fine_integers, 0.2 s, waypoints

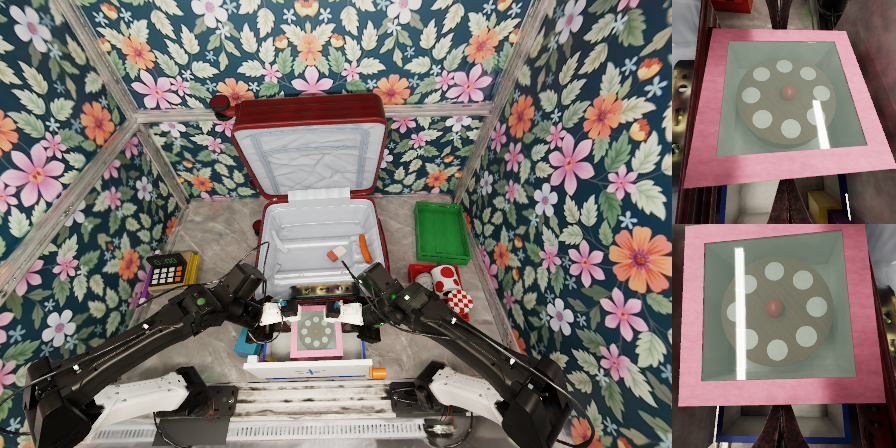R 133 -89 149, -2 62 -78, 100 0 -3, 0. L 130 63 165, -4 -65 -76, -100 2 3, 0. Camera -135 -72 897, 64 0 -77, -2 -100 -2
13289,-8910,14886,-18336,-18171,-6122,0,13012,6260,16532,17877,-18098,6330,0

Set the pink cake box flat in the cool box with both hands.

15029,-7756,15010,-18442,-17853,-7935,0,15519,5120,15946,17590,-18494,7645,0
